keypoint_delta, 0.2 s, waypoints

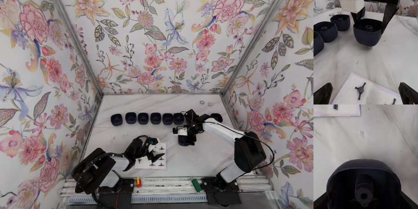R 194 827 389, -23 97 4, 9 -2 100, 84. L 18 825 327, 86 36 37, 40 -1 -92, 96. Camera 910, 0 77 64, 100 0 0

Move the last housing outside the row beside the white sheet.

R452509504540496484459501454 L500500500502500496498500504
